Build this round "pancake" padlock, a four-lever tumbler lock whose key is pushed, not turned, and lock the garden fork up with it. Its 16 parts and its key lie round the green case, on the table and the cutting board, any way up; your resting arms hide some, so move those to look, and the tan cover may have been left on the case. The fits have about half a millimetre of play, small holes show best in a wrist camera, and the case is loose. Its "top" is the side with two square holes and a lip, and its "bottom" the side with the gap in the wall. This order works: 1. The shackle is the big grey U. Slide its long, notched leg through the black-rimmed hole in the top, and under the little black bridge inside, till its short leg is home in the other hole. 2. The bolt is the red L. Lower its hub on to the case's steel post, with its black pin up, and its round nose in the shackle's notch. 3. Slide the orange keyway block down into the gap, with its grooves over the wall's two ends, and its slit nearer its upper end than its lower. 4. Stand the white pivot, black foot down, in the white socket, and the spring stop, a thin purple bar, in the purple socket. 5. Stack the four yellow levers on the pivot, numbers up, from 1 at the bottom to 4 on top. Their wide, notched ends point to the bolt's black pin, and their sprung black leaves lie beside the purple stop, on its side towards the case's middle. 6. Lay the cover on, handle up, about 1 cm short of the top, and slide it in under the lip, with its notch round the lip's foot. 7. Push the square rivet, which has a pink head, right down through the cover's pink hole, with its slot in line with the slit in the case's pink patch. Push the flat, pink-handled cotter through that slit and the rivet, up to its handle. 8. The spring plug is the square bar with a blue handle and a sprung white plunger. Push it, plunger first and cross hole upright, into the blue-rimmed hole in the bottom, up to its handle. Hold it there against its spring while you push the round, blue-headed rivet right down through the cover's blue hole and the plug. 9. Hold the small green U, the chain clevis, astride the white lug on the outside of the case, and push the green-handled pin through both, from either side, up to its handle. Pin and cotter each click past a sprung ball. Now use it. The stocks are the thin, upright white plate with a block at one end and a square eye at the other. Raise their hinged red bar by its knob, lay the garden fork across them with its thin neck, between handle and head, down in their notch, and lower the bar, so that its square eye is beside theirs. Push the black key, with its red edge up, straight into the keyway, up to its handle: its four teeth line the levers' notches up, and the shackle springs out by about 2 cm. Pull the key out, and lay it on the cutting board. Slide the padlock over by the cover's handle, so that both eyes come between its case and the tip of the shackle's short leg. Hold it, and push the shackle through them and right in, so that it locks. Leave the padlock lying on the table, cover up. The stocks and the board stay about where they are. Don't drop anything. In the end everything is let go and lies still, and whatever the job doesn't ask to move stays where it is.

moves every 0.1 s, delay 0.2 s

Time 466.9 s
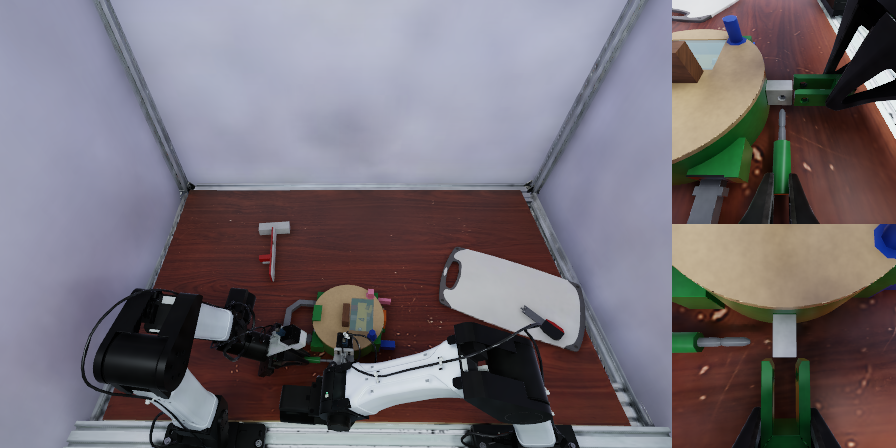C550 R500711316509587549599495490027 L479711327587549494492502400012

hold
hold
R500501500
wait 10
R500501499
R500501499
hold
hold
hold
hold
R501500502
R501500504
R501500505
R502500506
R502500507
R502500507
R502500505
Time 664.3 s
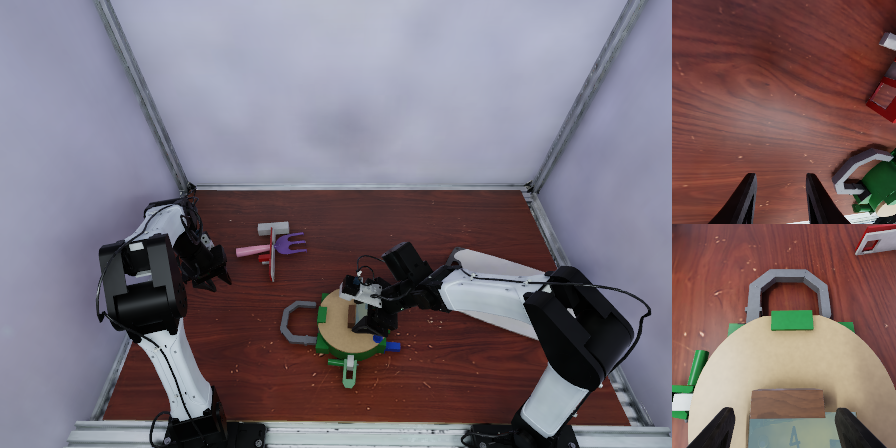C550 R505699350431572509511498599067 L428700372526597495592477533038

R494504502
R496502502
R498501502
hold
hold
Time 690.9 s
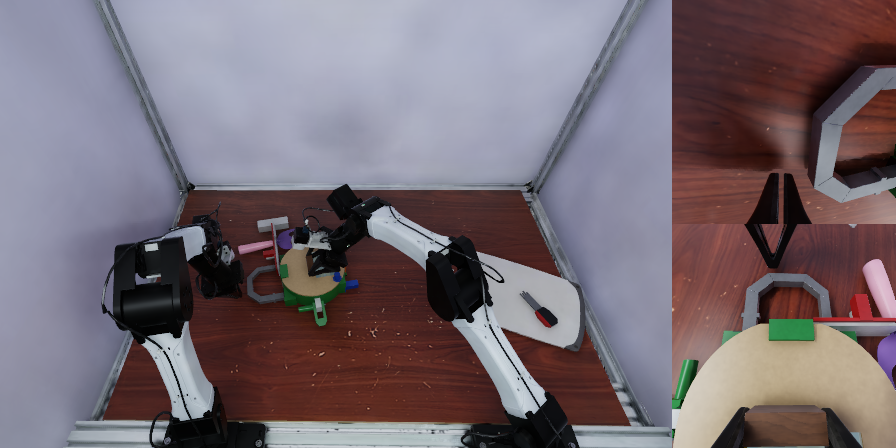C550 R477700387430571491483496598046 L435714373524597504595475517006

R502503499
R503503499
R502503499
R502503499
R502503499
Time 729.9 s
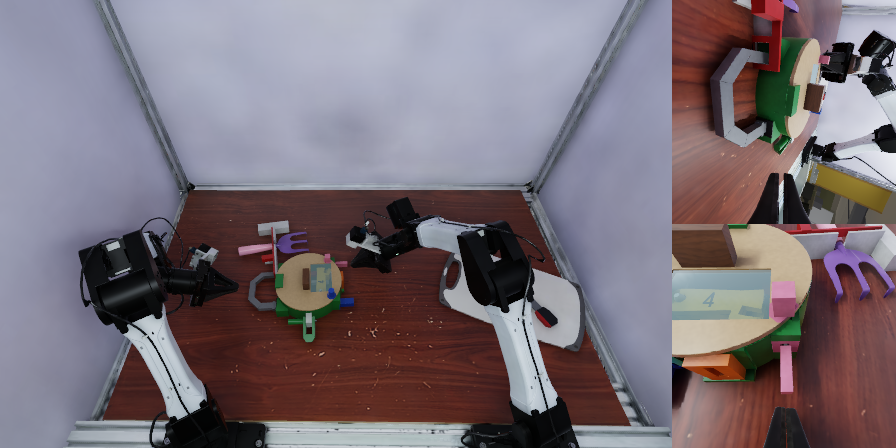C550 R506710395419558501499497600000 L438693368589543514542410512005

R498501500
R495501501
R493501501
R493501501
R494501500
R495501500
R495501500
R494500500
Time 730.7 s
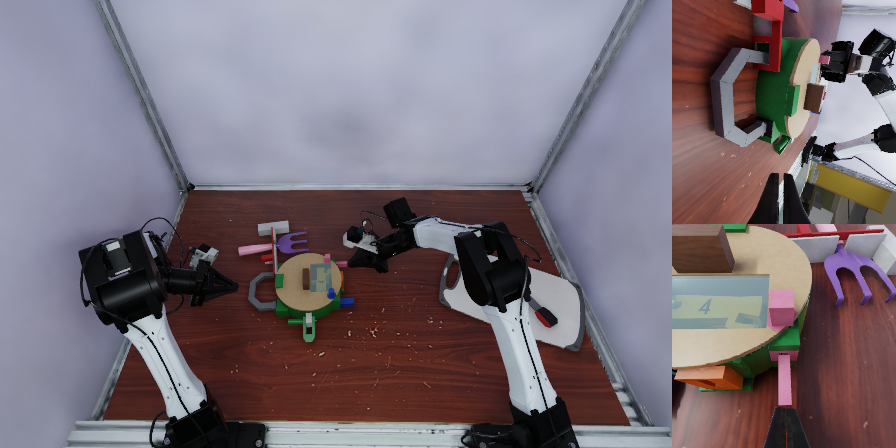C550 R504711395419558501499497600000 L438693368589543514542410512005

R494500500
R495500500
R496500500
R496500500
R496500500
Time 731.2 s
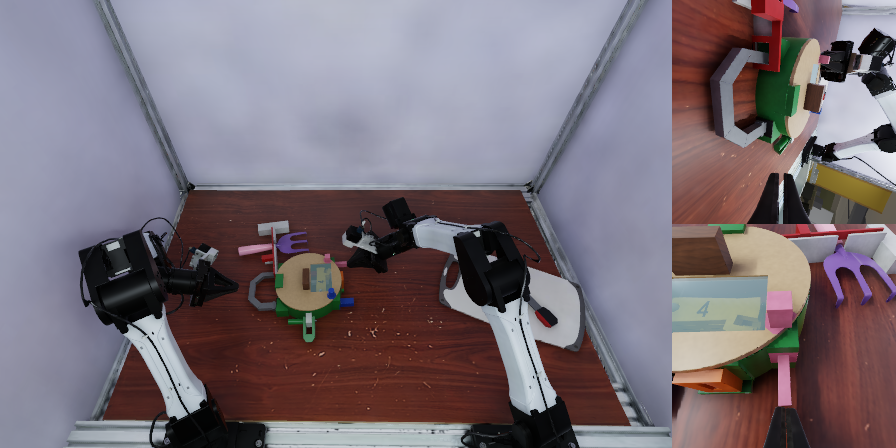C550 R503711395419558501500498600000 L438693368589543514542410512005

R496500500
R496500500
R497500500
R498500500
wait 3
R507500501499499500500 L500495496500500500537
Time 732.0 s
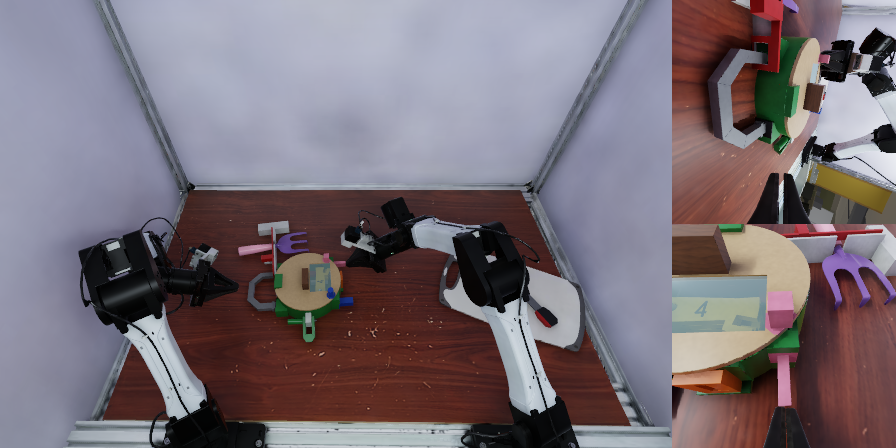C550 R503711395419559502500496600000 L438693368589543514542410512005

R514500503500498500500 L500490492500500500537
R519489502 L500485488500500500520
R525479502 L501482485
R528469501 L502487487
R530462503 L502493490
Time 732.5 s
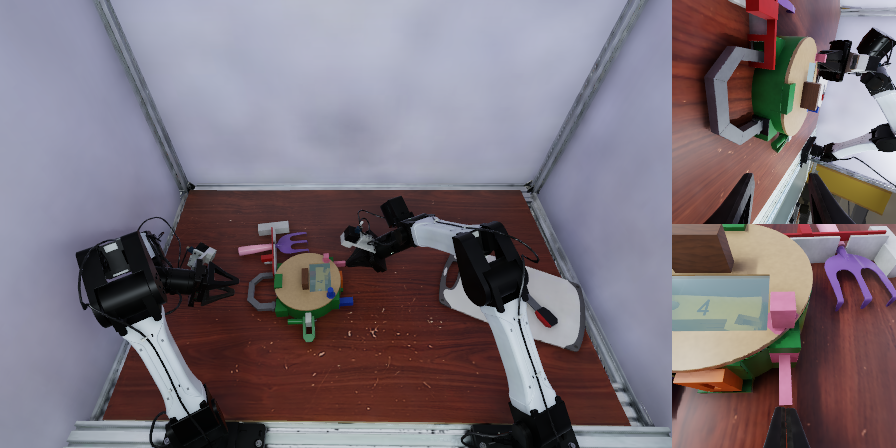C550 R503710395419559500497496600000 L437690366589543515542410512041

R528456504 L502498493
R523455503 L502500494
R519458501 L502500495
R518463500 L501500495
R519468500 L501500496
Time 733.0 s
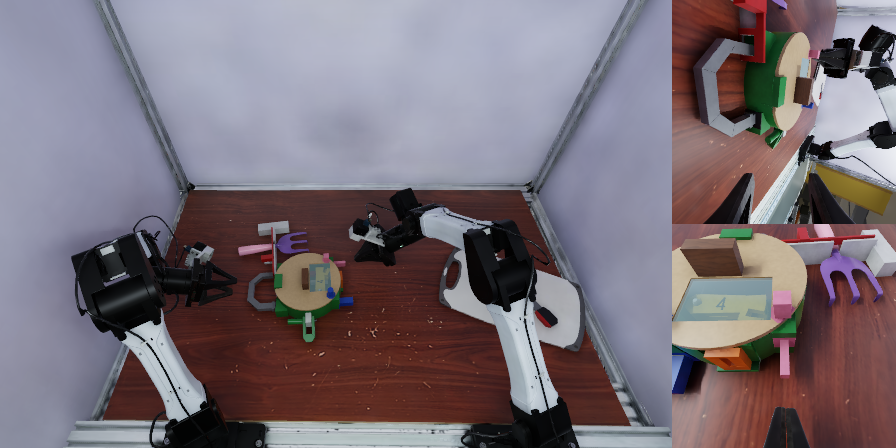C550 R508703396420560499497497600000 L437688365589543515542410512041

R519469501 L501500497
R518468502
R518467503
R517466503502501502500
R517468502502501502500
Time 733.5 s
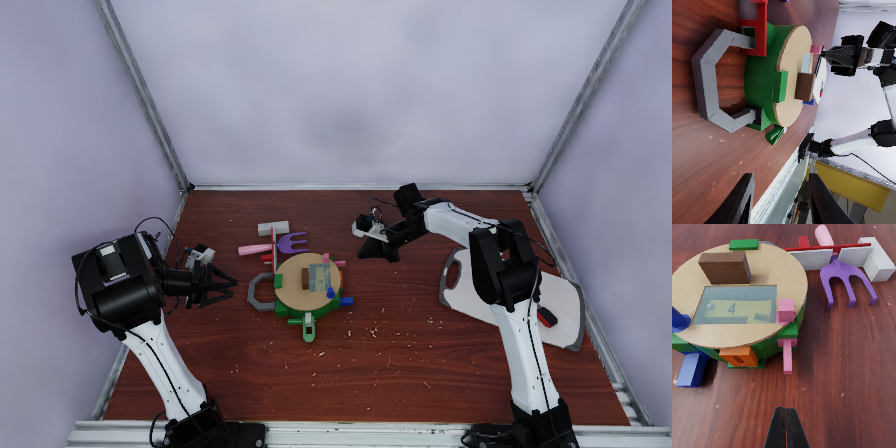C550 R510700395420560498496499600000 L438688364589543514542410512041

R516471501501501502500
R515475501501501502500
R514476501502501503500
R514477502502501503500
R514478502502502502500
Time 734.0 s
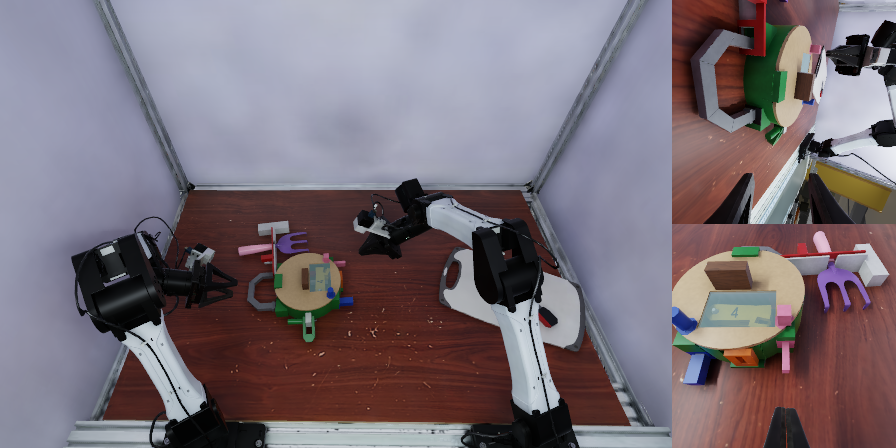C550 R511698396420560498496498600000 L438688364589543514542410512041

R512481501
R507488499
R501499496
R500507495
R500510496497499499500
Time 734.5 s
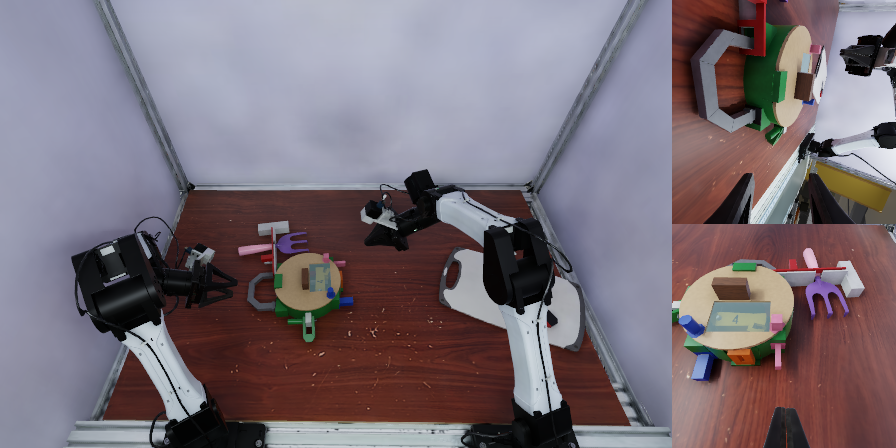C550 R514690397418558502498494600000 L438688364589543514542410512041

R500507498
R499506500
R499505501
R499505502
R499505502
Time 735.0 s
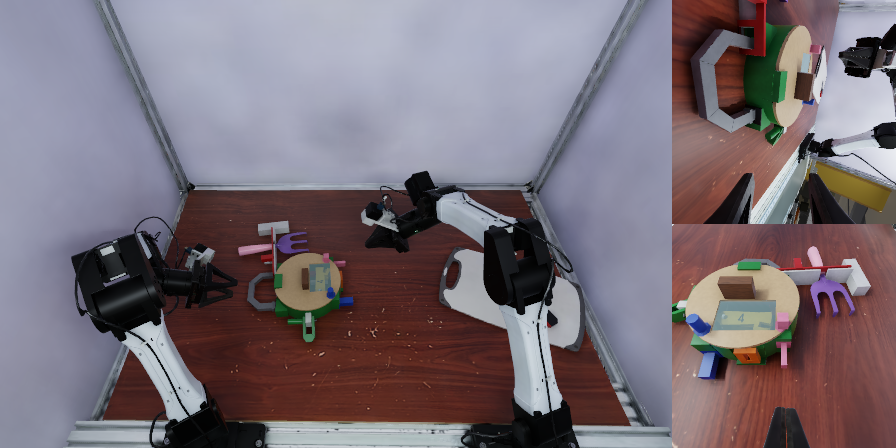C550 R515691396419558500497496600000 L438688364589543514542410512041

R499505502
R499504502
R500501502
R500499502
R500498501
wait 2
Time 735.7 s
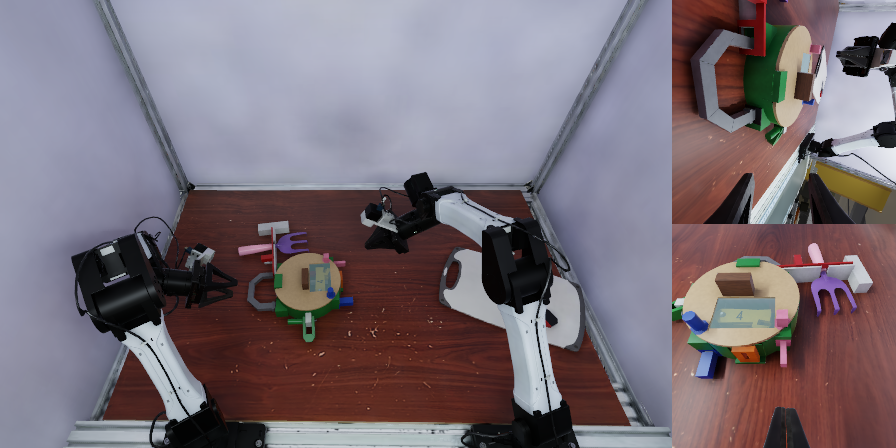C550 R515692396419559500497497600000 L438688364589543514542410512041

hold
R500500500500500500539
R500500500500501500539
R500500500500500500525
hold
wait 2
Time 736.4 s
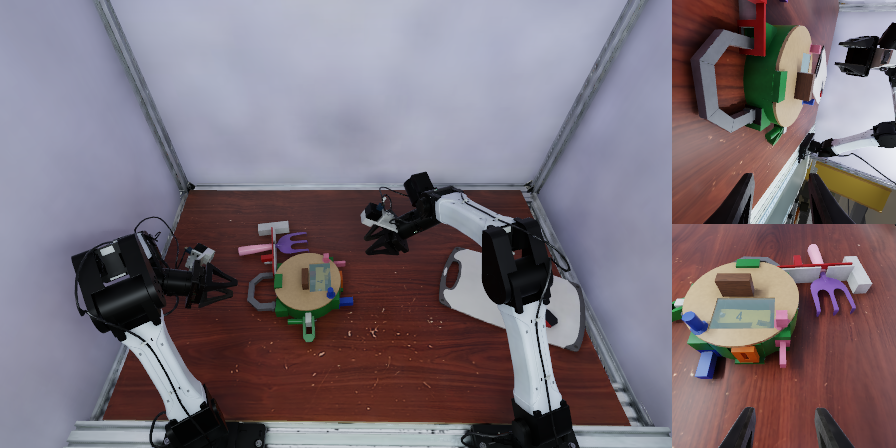C550 R515692396419559500497497600039 L438688364589543514542410512041

hold
hold
hold
hold
hold
